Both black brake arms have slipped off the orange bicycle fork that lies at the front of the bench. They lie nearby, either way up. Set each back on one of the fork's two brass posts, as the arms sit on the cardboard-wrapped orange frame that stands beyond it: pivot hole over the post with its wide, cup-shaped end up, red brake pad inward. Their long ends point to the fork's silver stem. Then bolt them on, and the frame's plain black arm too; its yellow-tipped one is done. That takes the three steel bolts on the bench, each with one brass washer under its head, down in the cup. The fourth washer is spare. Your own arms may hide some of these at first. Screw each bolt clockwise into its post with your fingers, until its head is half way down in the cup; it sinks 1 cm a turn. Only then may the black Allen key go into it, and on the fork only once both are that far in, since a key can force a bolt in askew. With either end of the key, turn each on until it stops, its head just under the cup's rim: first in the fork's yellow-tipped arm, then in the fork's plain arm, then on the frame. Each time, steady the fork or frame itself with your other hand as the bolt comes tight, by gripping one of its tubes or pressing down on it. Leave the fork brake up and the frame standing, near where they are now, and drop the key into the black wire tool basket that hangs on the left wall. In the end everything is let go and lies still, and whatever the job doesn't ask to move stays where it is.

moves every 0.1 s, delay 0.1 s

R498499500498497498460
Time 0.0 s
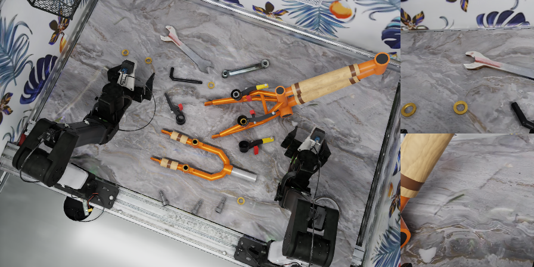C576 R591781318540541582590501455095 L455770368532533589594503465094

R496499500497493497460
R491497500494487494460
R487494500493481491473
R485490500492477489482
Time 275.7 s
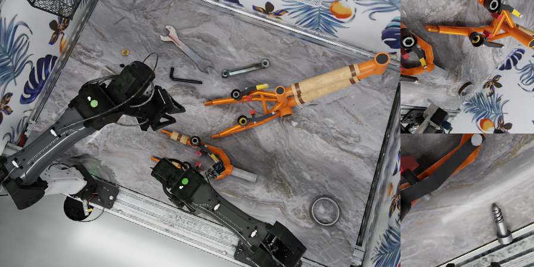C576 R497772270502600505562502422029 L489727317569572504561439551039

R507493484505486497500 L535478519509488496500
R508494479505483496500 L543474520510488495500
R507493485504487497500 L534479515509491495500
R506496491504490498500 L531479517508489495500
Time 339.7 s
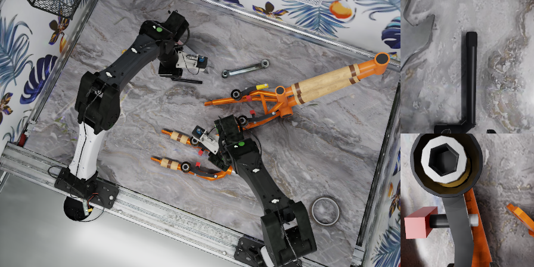C576 R518784304476596517554498584028 L485780369522598498489500401028

R500494506499486502500
R501494507499485503500
R501494506499487503500
R501494503499491503500
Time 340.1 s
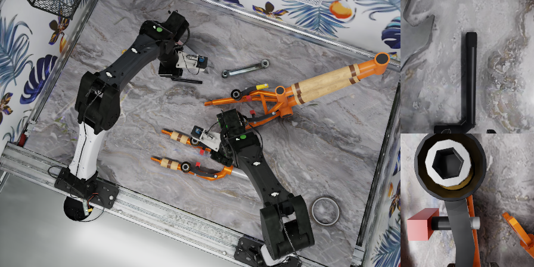C576 R518784307475596514541498591028 L485780369522598498489500401028

R499494500498495503500
R499494500498497503500
R499494501498499503500
R499495501498500503500
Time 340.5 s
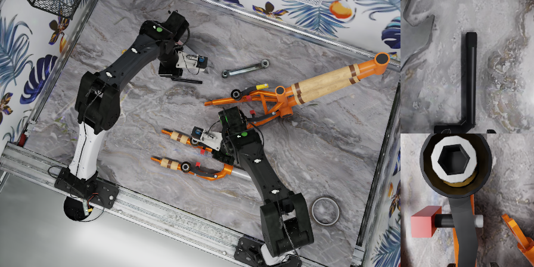C576 R518784307474596512536498593028 L485780369522598498489500401028

R499495501498500503500
R499495501499500503500
R499494501499500503500
R499494501499500503500
R499494501499500503500
R499494501499501503500
R499494501499501503500
R499494501499501503500
R499494501499501503500 L501505500
R499494501499501503500 L502510500
R499494501499501503500 L503517498
R499495501 L504523497
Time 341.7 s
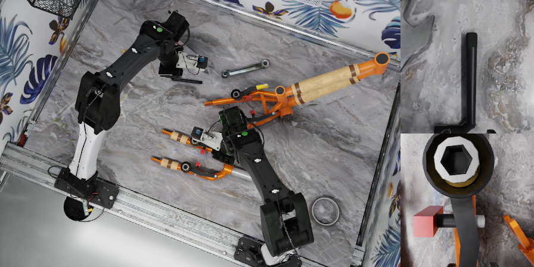C576 R518784307473596511535499594028 L486781369522598498489500401028

R499497501 L503526496499500500500
R500498500 L502520498
R500498500 L502516499
R500498501 L503513500
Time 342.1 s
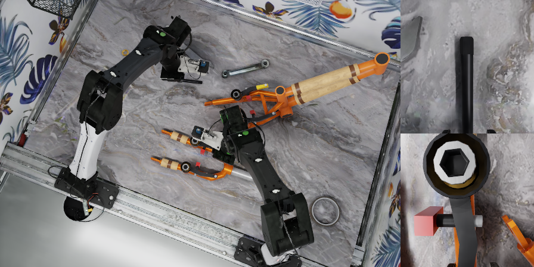C576 R518783307472595511536500593028 L487786368522598497488500401028

R500498501 L502515499
R500498501 L501516497
R500498501 L501517497
R500498501 L501516497
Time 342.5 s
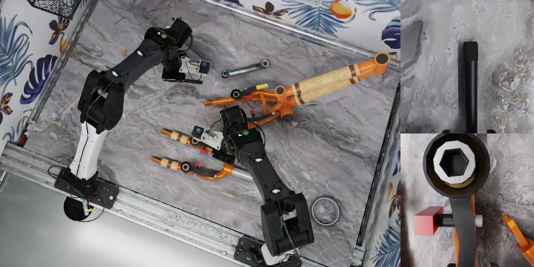C576 R518783307472595511536500593028 L488788369522597498487501401028

L501515498
L500512497
L499510497
L499508497
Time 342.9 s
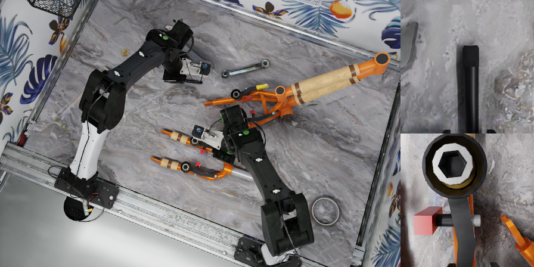C576 R518783307471595511536500593028 L488791369523597498487501401028

L499507497
L498507497
L498507497
L498507497
L498507497
L498507497
L498506497
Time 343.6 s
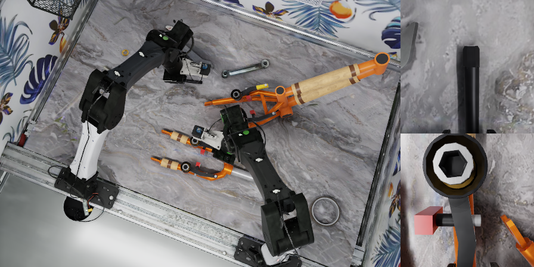C576 R518783307471595511536500593028 L488791369523597498487501401028

L499504498
L500502499
hold
hold
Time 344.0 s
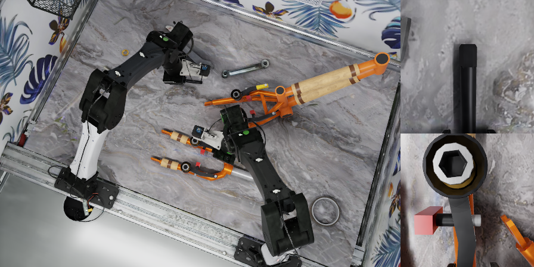C576 R518783307471595511536500593028 L488792368522597497488500401028

L500501499499500500471
L500501499499500500471
L500501499499500500490
L500501499499500500490
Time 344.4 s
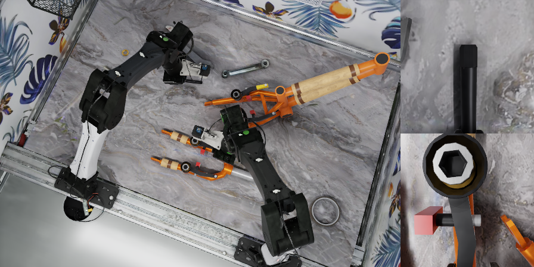C576 R518783307471595511536500593027 L488792368522597498488500401011

L500501499499500500490
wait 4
R500500500500500500511 L500494500
R500500500500500500511 L500486500
R501497499500500500507 L499474497
R502494499 L496461495
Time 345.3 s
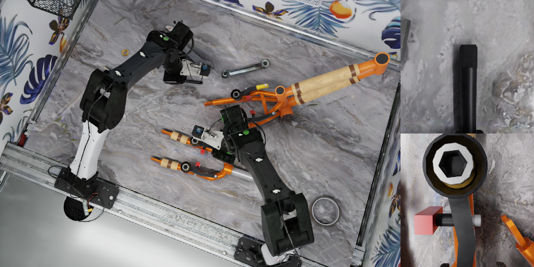C576 R518783307471595511536500593038 L488792368522597496488499401011

R504489497 L490459485502501500490
R505483496 L484457475503502499490
R505482495 L482458472505502498490
R505478495 L482461469506503498490
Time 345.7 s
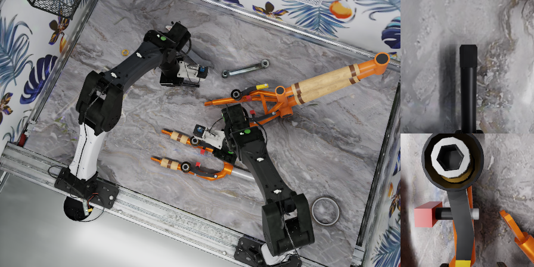C576 R519782307472595510537501593038 L486788364520598492488495401011

R506477494 L483467469506503497490
R506477494 L481473467506504498490
R505482494 L487476478506503497490
R502487495 L489476479507503496490
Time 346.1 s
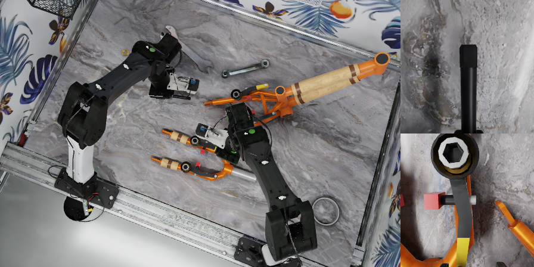C576 R521776306472595510537501593038 L478782349519598490486493401011

R501492495 L488477476507504496490
R500493496 L483477467507504497490
R500493498 L488477476507504497490
R500493498 L489478476507504497490
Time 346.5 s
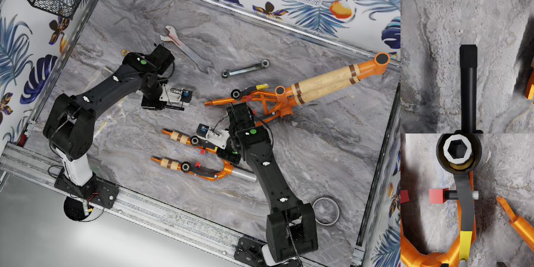C576 R521775306472596509537502593038 L473779339519598490484493401011

R500493499 L488481474506504497490
R500493499 L483484464505504498490
R500493499 L487483473506503498490
R500493499 L488484473506503497490
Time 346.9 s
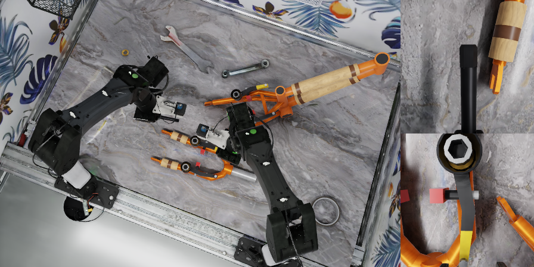C576 R521775306472596509537502593038 L470777331520598491481495402011

R500493499 L487486470505503498490
R500494499 L484488462504503499490
R500496499 L488487473504502498490
L488490472504501499490
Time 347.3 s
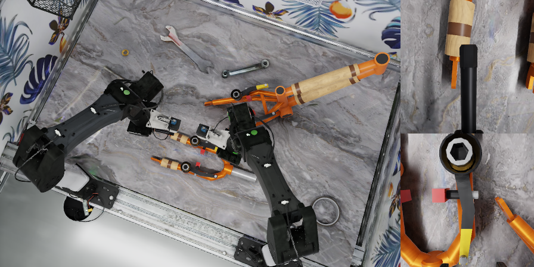C576 R521774306471595511536500593038 L466774318521597491476496403011

L488493468504501499490
L487494459504502499490
L490492471505501499490
L492495473504500499490
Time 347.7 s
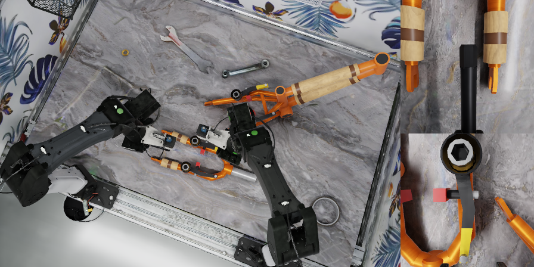C576 R521774305471595511536500593038 L464773306521597490471496404011

L493499471504500500490
L492502463504502500490
L494499475505500499490
L499501478505499499490
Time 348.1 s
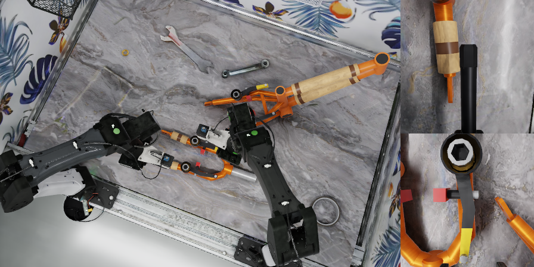C576 R521774305471595511536500593038 L462773294520597488466495406011

L504506476505499499490
L508510469506501499490
L507505482506499497490
L510510493506496495490
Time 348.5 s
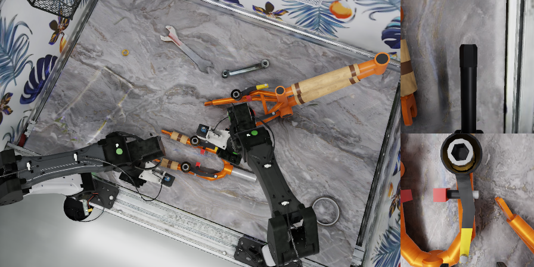C576 R521774305471595511536500593038 L463777282516598486460493408011

L511516499506495494490
L509515501506496495490
L509516504506497495490
L510514509506497494490
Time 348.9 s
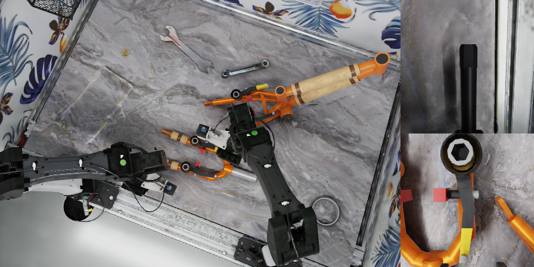C576 R521774305471595511536500593038 L463782278515598486462493408011

L508516509506498494490
L507510509506499494490
L508507509506499494490
L509505509506499494490
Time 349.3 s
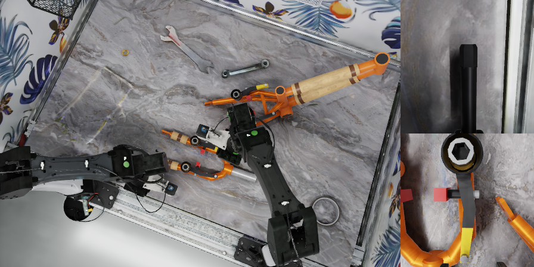C576 R521774305471595511536500593038 L464788278516598487463494407011

L507507508505499495490
L505507508505499495490
L505507508505499495490
L505506508505499495490
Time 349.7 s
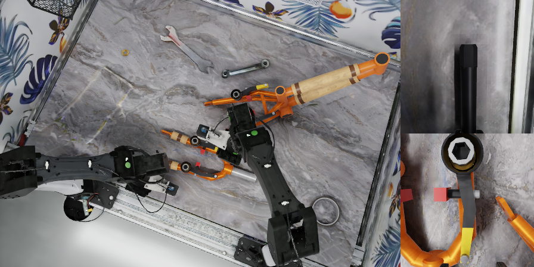C576 R522774305471595511536500593038 L464790278516598487463494407011

L506505508505499495490
L506502508505499495490
L505501508505499496490
L505501508505500496490
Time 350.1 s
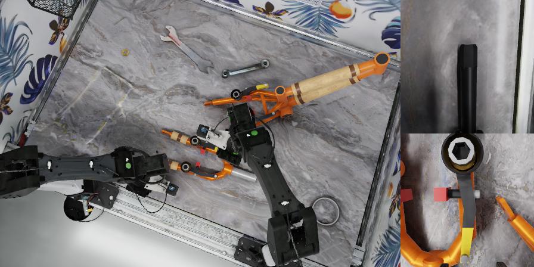C576 R522774305471595511536500593038 L465792278517598487464495407011

L504501508505500496490
L504501508505500496490
L504501507505500496490
L504501507505500496490
L504501507505500496490
L504501508505499496490
L504501508505499496490
L504501508505499496490
L504501508505500496490
L504501508505500496490
L504501507505500496490
L503501507505500497490
L503501507505500497490
L503501507505500497490
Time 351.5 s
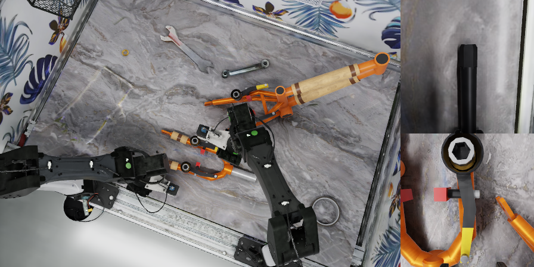C576 R522774305471595511536500593038 L465792278518598488464495407011

L502501506504500497490
L501501506504500497490
L501501506504500498490
L501501506504500498520
L501501506504500498520
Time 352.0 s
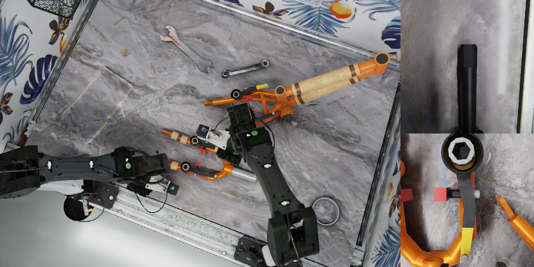C576 R522774305471595511536500593038 L465792279519598488464496407012

L501500506504500498516
L502498505504500498500
L502498504503500498500
L501498504503500498500
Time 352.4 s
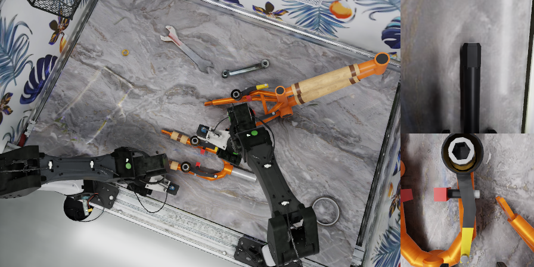C576 R522774305471595511536500593038 L465793279519598490464497407029

L499492503502500498500
L497486503
L494474503
L493464504502499498500
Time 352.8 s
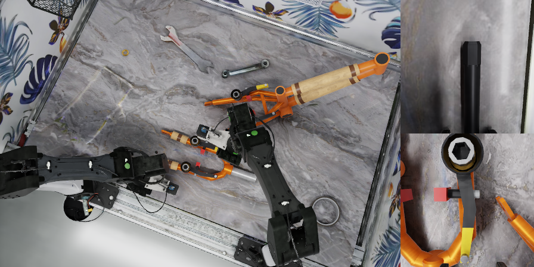C576 R522774305471595511536500593038 L465792279519598490464498407029

L494458509501495498510
L493458515500490498510
L490463523498484499506
L490465527496480499500
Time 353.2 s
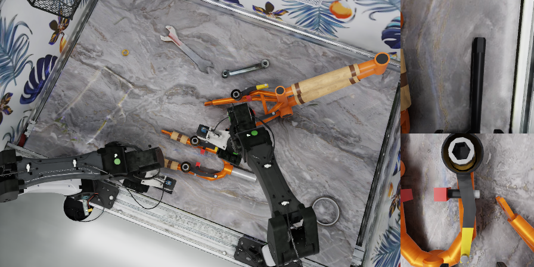C576 R522774305471595511536500593038 L464781282523597492470499405039

L492465527495477498500
L494464526495476497500
L496464523495476496500
L497465522495475495500
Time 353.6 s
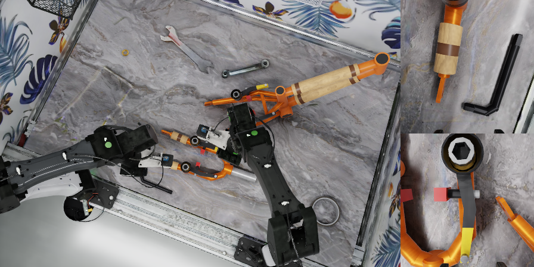C576 R522774305471595511536500593038 L463772292526596495494496400039

R492495495500500501492 L498466520495475495500
R483491489500500502492 L498467519494475495500
R474486482501500503495 L499471516495477495500
R465484477501500503500 L499475514495479496500
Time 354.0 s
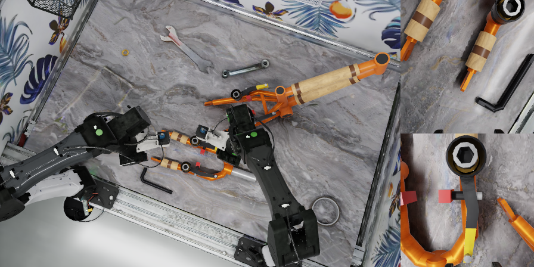C576 R521773305471595511536500593031 L463764299530595498516492402039

R463484475500501504500 L499478511495481497500
R475490484499502503500 L499483508497486497500
R477495484499504503500 L500482507497486497500
R473498482499504503500 L500482508497485497500
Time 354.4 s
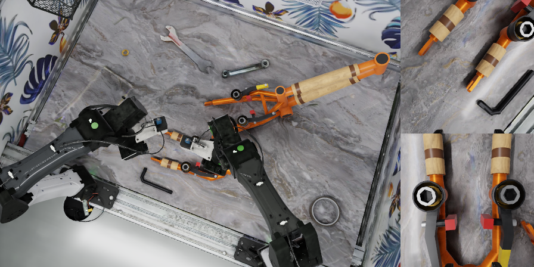C576 R509767297467593512533499594031 L463759303533594500536487407039

R464496477500503503500 L501478511498482496500
R472495487502503503500 L500482509499486496500
R474498490503504503500 L500482508499486496500
R473503489503505503500 L499482509498484497500
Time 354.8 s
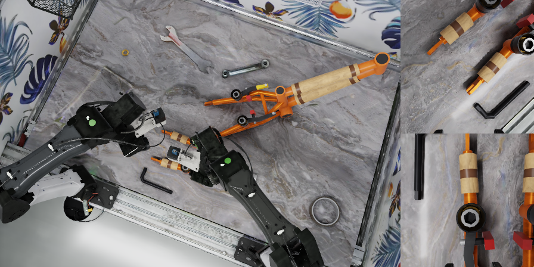C576 R500766288463593510532502595031 L463756305535594502548484413039

R465505484504504503500 L501478511498482496500
R472502491504503503500 L500482509499486497500
R473504495505505504500 L499483508499486497500
R471508495505506504500 L499483508499484497500
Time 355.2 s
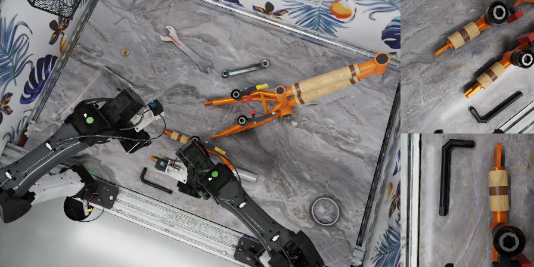C576 R492768281462592509530503595031 L464752307536593504557481420039

R465512489505505504500 L500481511499481497500
R471508493505504504500 L499483510500485497500
R472512499505505504500 L499483510500483498500
R470519502505506504500 L499482510499479497500
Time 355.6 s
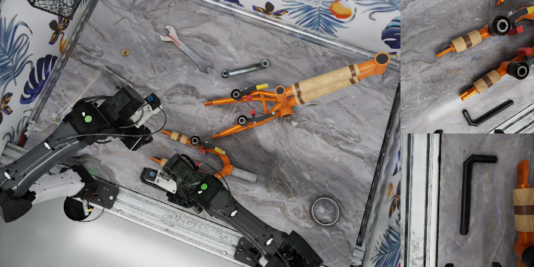C576 R483771275459590511531503595031 L465750309538592506568477430039

R472519501504504503500 L500482509500481497500
R474526506503504502500 L501481509499479497500
R477529513503504501500 L502480509499477497500
R482523514504504501500 L503478508499474497500
